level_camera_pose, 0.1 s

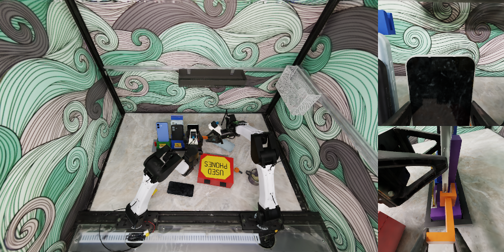R 124 809 562, -92 39 -7, 1 18 98, 29. L 31 755 566, 0 -6 100, 100 -2 -1, 71. Camera 894, 1 77 64, 100 -1 0
R531702390408539493501518598029 L508689392500494600600498499071

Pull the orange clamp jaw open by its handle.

R531702391408539494501517599022 L508689392500494600600499500029
